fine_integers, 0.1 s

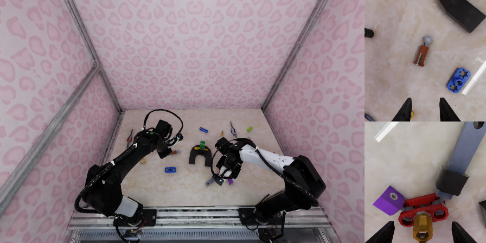R 204 -168 54, 0 0 -100, 62 79 0, 68. L 296 160 138, 32 -15 -94, -85 -48 -21, 35. Camera -133 67 872, 66 0 -75, -1 -100 -1
20445,-16758,5362,10239,29672,62,6763,29644,15952,13763,-26178,15795,-5523,3492

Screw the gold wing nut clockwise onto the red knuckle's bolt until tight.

20511,-16854,5060,10374,29627,64,6809,29647,15952,13762,-26167,15782,-5523,3523
